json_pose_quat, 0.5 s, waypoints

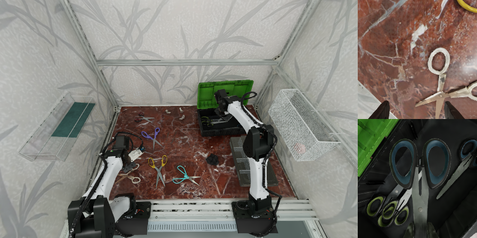R 511 -232 142, 40 -25 -88, -73 -67 -14, 12. L 220 350 89, 29 17 -94, -71 -62 -33, 56. Camera -111 52 879, 63 1 -77, 0 -100 -1
{"right": {"position": [0.511, -0.232, 0.142], "rotation": [0.031, 0.881, -0.405, 0.243], "gripper": 0.012}, "left": {"position": [0.220, 0.350, 0.089], "rotation": [0.140, -0.895, 0.412, -0.097], "gripper": 0.056}}

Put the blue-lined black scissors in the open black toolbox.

{"right": {"position": [0.577, -0.304, 0.108], "rotation": [0.001, 0.616, -0.694, 0.374], "gripper": 0.000}, "left": {"gripper": 0.057}}
